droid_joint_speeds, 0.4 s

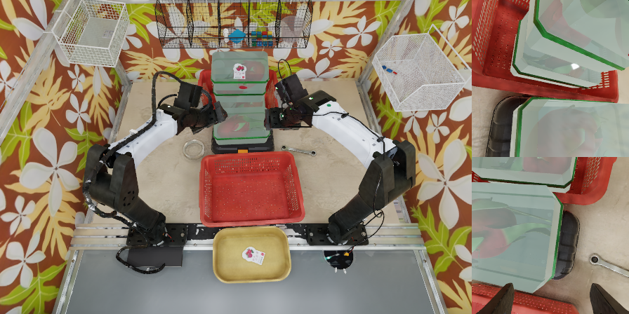R joints 30 91 80 -49 0 25, 344 -102 186, 43 26 -87, 15 -97 -21, 67. L joints -23 88 67 -26 12 -39, 377 111 170, 52 -44 -73, 4 -84 53, 90. Camera -185 27 887, 49 1 -87, 0 -100 -1

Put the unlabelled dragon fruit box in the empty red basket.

[-0.02, 0.19, 0.17, 0.05, 0.05, 0.15, 0.27, 0.00, 0.00, 0.00, -0.01, 0.00, 0.00, 0.03]
